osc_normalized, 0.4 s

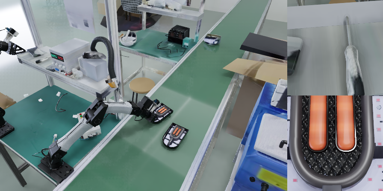R 613 -537 31, 68 -20 -71, -29 -96 0, 48. L 291 252 453, 85 -10 -52, -12 -99 0, 46. Camera -316 -1040 1018, 67 43 -60, 54 -84 1

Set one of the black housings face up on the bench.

[0.002, 0.003, 0.000, 0.000, 0.000, 0.000, 1.00, -0.001, -0.002, 0.001, 0.000, 0.000, 0.000, -0.01]
